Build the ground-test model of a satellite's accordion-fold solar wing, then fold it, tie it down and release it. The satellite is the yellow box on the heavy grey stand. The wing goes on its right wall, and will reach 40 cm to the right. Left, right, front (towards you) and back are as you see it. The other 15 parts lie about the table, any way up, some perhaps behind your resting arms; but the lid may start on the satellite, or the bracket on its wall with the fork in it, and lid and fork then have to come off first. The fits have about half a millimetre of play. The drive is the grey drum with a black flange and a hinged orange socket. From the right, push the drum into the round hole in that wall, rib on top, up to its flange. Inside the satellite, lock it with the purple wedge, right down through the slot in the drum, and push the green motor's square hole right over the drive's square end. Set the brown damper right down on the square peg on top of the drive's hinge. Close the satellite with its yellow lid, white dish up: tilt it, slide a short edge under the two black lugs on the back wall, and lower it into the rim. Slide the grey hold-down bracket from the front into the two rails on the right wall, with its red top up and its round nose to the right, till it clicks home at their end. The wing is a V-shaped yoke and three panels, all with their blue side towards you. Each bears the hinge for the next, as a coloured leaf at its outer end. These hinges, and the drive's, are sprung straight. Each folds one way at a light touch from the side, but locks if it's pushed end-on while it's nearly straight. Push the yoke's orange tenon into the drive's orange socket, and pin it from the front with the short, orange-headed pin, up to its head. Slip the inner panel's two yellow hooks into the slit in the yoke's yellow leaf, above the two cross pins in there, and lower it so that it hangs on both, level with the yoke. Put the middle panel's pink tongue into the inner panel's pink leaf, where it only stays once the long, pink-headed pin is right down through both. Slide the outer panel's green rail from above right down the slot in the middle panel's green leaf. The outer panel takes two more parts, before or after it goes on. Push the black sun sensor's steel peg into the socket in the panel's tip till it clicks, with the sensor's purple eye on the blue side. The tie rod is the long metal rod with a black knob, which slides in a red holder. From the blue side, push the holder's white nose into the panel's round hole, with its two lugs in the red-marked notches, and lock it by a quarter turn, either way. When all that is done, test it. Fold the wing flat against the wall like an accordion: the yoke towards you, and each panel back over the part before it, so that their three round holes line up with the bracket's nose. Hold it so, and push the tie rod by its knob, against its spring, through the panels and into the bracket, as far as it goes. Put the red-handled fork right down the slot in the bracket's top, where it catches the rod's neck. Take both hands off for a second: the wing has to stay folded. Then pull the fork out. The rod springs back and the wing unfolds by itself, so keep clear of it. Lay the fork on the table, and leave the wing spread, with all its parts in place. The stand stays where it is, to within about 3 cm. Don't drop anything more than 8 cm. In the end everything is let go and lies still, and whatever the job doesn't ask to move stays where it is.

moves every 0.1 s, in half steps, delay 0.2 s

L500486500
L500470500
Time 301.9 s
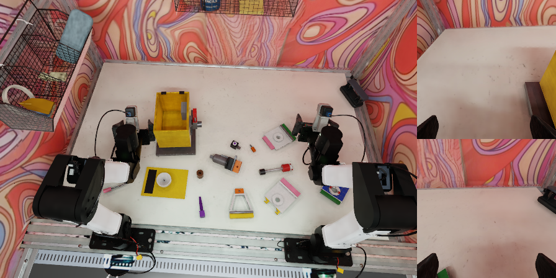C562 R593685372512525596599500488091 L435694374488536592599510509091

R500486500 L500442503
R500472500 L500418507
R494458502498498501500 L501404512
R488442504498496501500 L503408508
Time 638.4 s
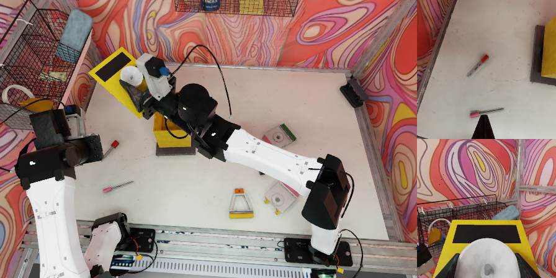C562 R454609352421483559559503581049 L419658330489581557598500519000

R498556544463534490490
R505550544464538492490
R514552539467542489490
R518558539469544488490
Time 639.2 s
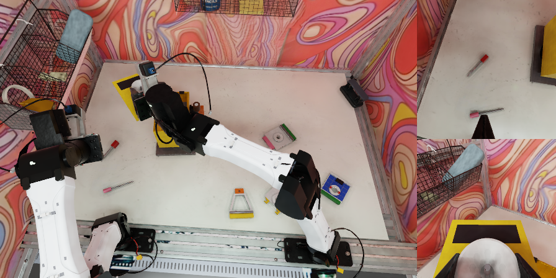C562 R454636366444522580583515554049 L419658330489581557598500519000

R555554514485554479490
R559548509487554479490
R562542504493552478490
R564536500496548478490
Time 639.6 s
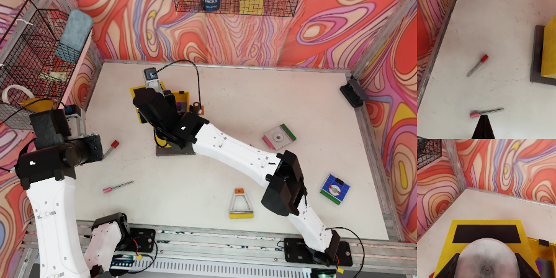C562 R459649370466537586594510533049 L419658330489581557598500519000

R560528501502542479490
R551518502504536482490
R538504502506526488490
R528496504508520494490
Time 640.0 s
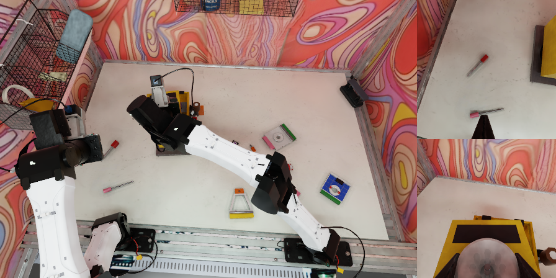C562 R466658371487544589599499514049 L419658330489581557598500519000

R521492505510514497490
R519492509510512497490
R517496510510512497490
R513482508511510502490
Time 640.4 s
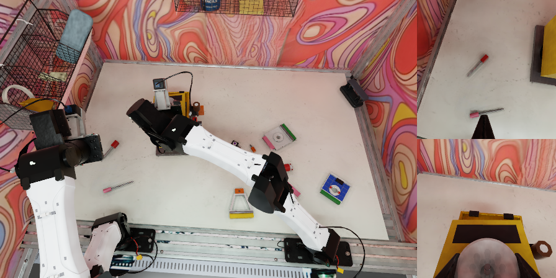C562 R469662371495545589600495508049 L419658330489581557598500519000

R510480507512510503490
R509486508511508502490
R510486510511508502490
R513484508510508500490
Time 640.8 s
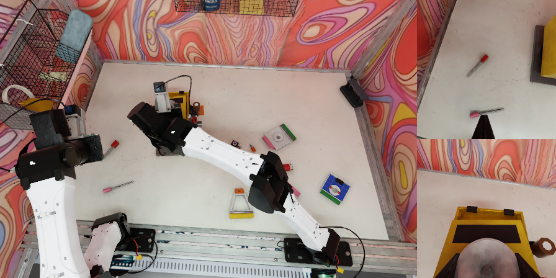C562 R469665371496545589600494507049 L419658330489581557598500519000

R514482505509508498490
R515480504508506497490
R517480503508506497490
R517480503508506497490
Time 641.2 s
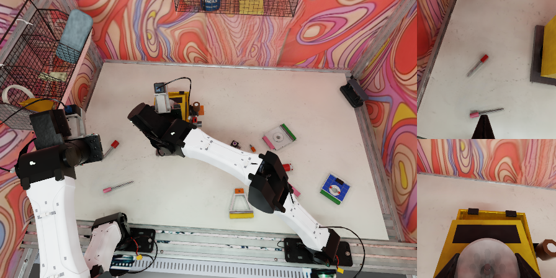C562 R468665372496543590600496507049 L419658330489581557598500519000

R517478500504506495490
R519478499502504493490
R519476499502504493490
R519478499502504493490
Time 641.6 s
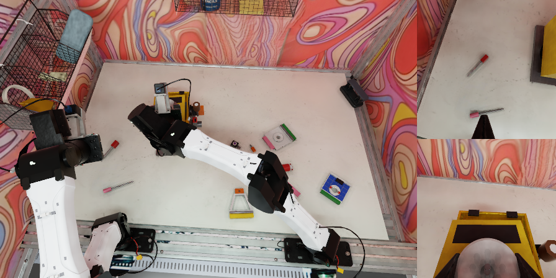C562 R468666373496541591600497506049 L419658330489581557598500519000

R519478499502504493490
R519478499502504493490
R519476499502504493490
R519476499502504493490
R517478500502504493490
R517478500502504493490
R517478500502504493490
R517478500502504493490
R517478500502504493490
R516478498504504495490
R513480501
R510482500
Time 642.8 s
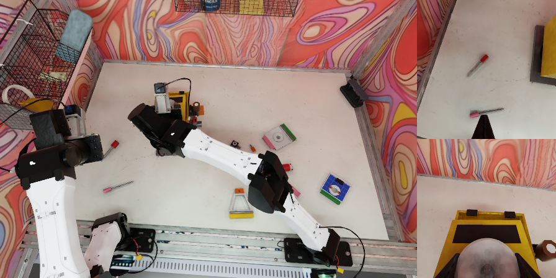C562 R469665372497542591600495505049 L419658330489581557598500519000

R507482500
R506482501
R504482499
R500478500505502506490
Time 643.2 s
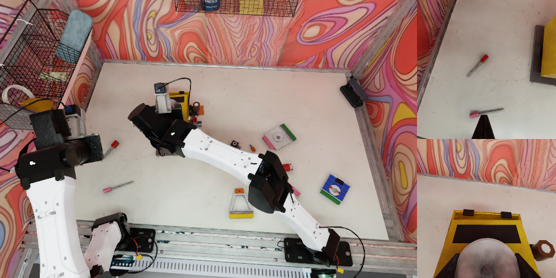C562 R470666372499542591600492505049 L419658330489581557598500519000

R498476501506502508490
R496474501506502508490
R496474501507502510490
R494472502507502510490
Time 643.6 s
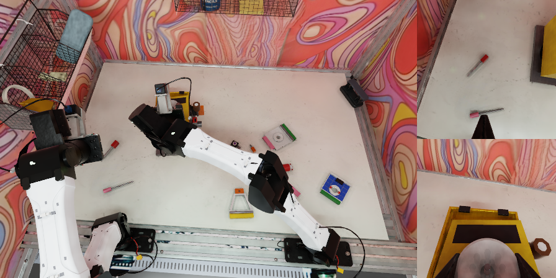C562 R471666372500543590599490505049 L419658330489581557598500519000

R494472502507502512490
R494470502507502512490
R492470503507502512490
R492470503508502511490
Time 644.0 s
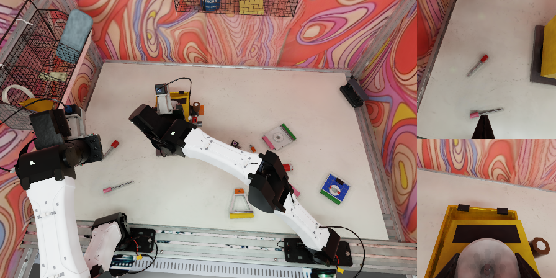C562 R471667372501543590599489505049 L419658330489581557598500519000

R492470503508502514490
R492470503508502514490
R492470503508502514490
R491472504508502514490
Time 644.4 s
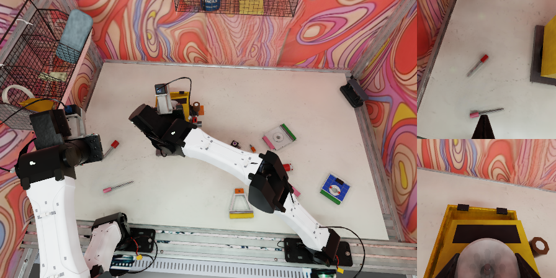C562 R472667372501544590599489505049 L419658330489582557598500519000

R491472504508500514490
R492470503508502514490
R492472503508502514490
R491472504508502514490
R492470503508502514490
R491470504508502514490
R490474503509502513490
R490476503511502514490
R491480504511502514490
R489484506511502514490
R491482504509502513490
R490484503509500513490
R491486502509500513490
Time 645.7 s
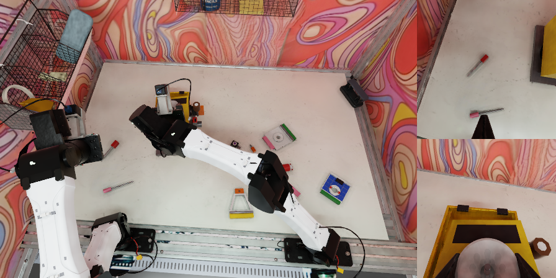C562 R471667372501542591599489504049 L419658330489582557598500519000

R491488502508500511490
R491488502507500512490
R491490502506500511490
R491490502506500511490
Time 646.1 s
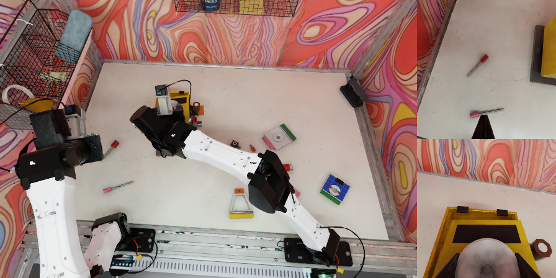C562 R471668373501540591599489504049 L419658330489582557598500519000

R490490500504500512490
R490490500504500512490
R490488500504500512490
R490488500504500512490
R490488500504500512490
R490488500504500512490
R490488500504500512490
R490488500504500512490
R491490502504500509490
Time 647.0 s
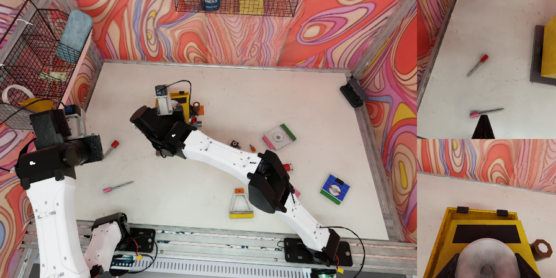C562 R471668373501540592599490503049 L419658330489582557598500519000

R493492500503498508490
R494494499
R496494498
R496490498
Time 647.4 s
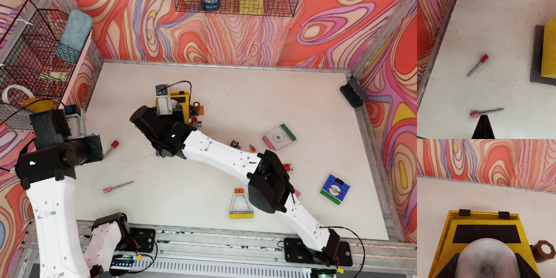C562 R471667373500539592600493503049 L419658330489582557598500519000

R496490498
R496490498
R496490498
R496490498
R496490498
R496492498
R488496494
R483500490500494503490
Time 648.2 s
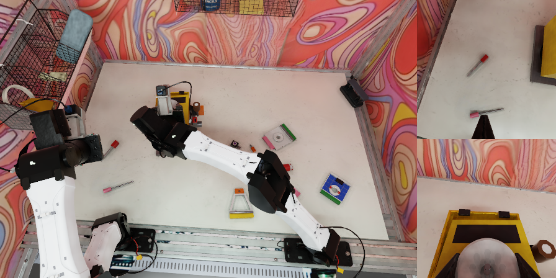C562 R471667373500539592600493503049 L419658330489582557598500519000

R480502490498494501490
R482500493498494504490
R482498493498494504490
R485502496498496504490
R489508498499496506490
R489508498499496506490
R490510497499496506490
R492514499498498507490
R493514500499498508490
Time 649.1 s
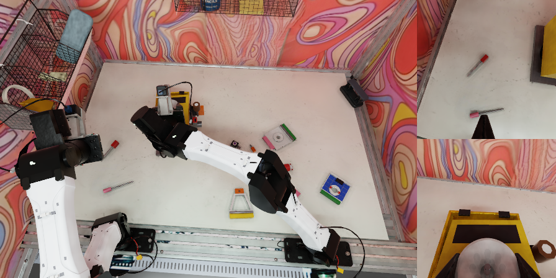C562 R471667373500538592600494503049 L419658330489582557598500519000

R493516500499498508490
R492516499499498508490
R492516496
R495516496
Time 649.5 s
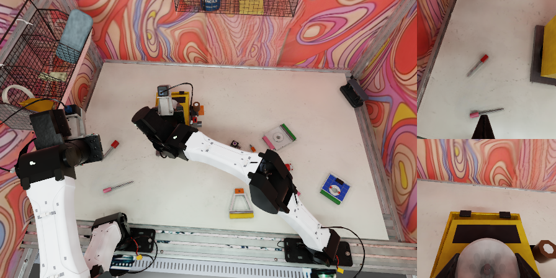C562 R470667373498537593600497503049 L419658330489582557598500519000

R496514498
R496514498
R496514498
R496514498
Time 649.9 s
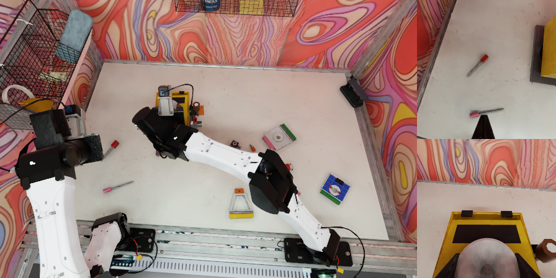C562 R470668373498537593600499503049 L419658330489582557598500519000

R496514498
R496514498
R496514498
R496514498
R496514498
R496514498
R500508503500500497490
R504504509504502499490
R505506514
R503508515506502498490
R502508513506500498490
R503508515506500498490
R502508513508500497490
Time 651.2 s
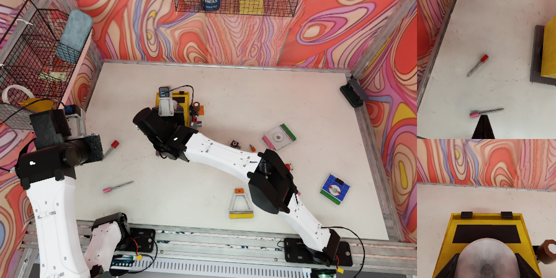C562 R470668374498535594600500502049 L419658330489582557598500519000

R502508513506500498490
R504506512506500498490
R506502511
R504502509
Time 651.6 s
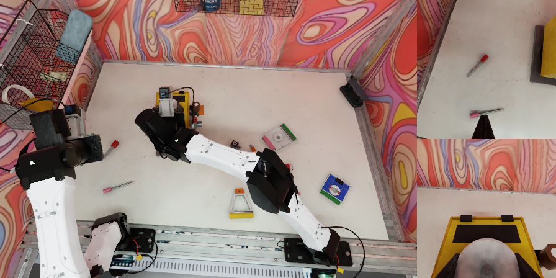C562 R470669375498532595600500502049 L419658330489582557598500519000

R505502506
R505502506
R505502506
R505502506
R505502506
R505502506
R505502506
R505500506
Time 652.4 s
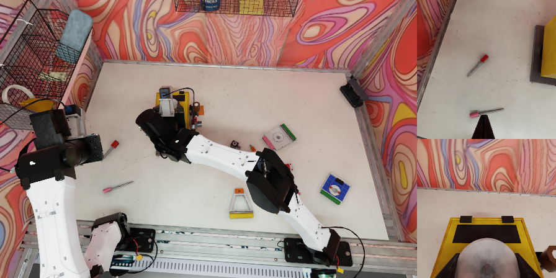C562 R470669376498531595600500503049 L419658330489582557598500519000

R505502506
R505502506
R505500506
R505500506
R504506505502502499490
R505512504503502498490
R505516504
R506518505505502496490
R505518504505502496490
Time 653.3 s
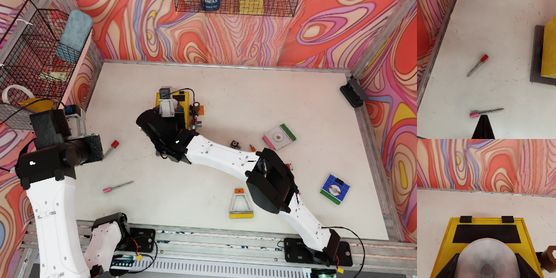C562 R470669376497530595600500503049 L419658330489582557598500519000

R503518500506502495490
R500520500502500493490
R498524497500498493490
R498526497497498492490
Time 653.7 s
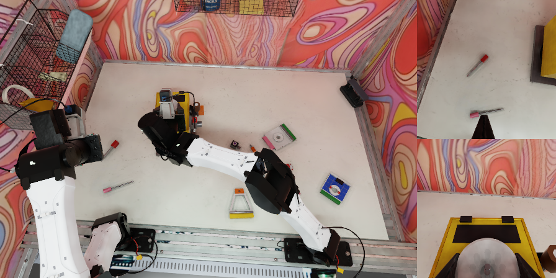C562 R470670375497526596600500503049 L419658330489582557598500519000

R496526495497498492490
R498526497497500492490
R498526497497500492490
R498526497497500492490
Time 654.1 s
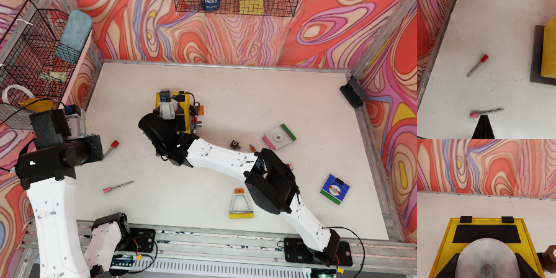C562 R470670375497526597600500503049 L419658330489582557598500519000

R498526497497498492490
R498526497497498492490
R498526497497500492490
R498524497497500492490
R498526497497500492490
R498526497497498492490
R498524497497498492490
R498526497497500492490
R498526497497500492490
R499512498498500497518
R500500500500500500518
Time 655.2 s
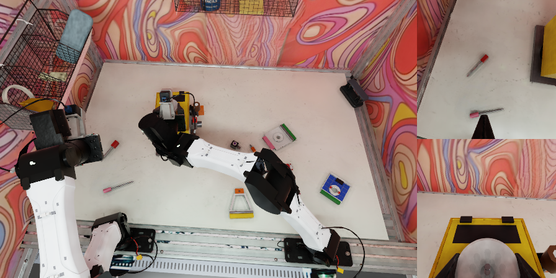C562 R470670375497525597600500503049 L419658330489582557598500519000

R499500498500500500516
hold
hold
hold
